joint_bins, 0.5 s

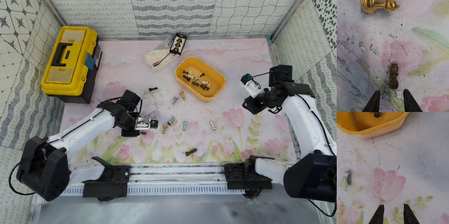R joints -8 74 56 -57 -12 -36, 268 -303 131, 27 17 -95, 50 -86 -1, 25. L joints -29 78 43 -48 8 64, 186 169 54, 0 -21 -98, -100 7 -2, 30. Camera -36 24 838, 36 1 -93, -1 -100 -2

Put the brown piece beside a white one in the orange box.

128 128 128 128 128 128 73 128 128 129 128 128 128 91
